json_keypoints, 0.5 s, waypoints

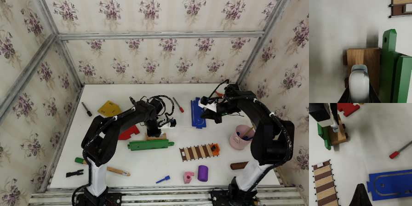R 357 -205 152, 15 69 -70, 97 -23 -1, 0. L 306 34 71, 2 -26 -96, -100 -8 0, 22. Camera -149 59 875, 64 -2 -77, -2 -100 0
{"right": {"points": [339.0, -288.3, 236.5, 347.7, -203.0, 152.0, 367.2, -207.5, 151.9]}, "left": {"points": [303.3, 65.3, 186.8, 285.3, 32.1, 71.0, 327.2, 35.2, 71.2]}}

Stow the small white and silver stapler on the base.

{"right": {"points": [339.6, -288.2, 237.5, 347.6, -203.4, 152.5, 367.6, -208.0, 152.2]}, "left": {"points": [305.4, 67.1, 176.2, 292.9, 34.5, 60.4, 323.3, 37.1, 60.4]}}
